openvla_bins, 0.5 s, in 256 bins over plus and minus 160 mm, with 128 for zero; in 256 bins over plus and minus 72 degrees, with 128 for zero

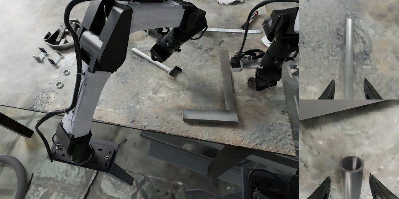R 390 -64 636, 12 51 85, 33 -83 45, 57. L 31 -179 706, -34 9 93, 64 -71 30, 44. Camera 574, -11 -52 -85

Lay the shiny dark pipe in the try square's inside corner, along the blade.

128 129 129 128 128 128 160 130 129 128 128 128 128 118
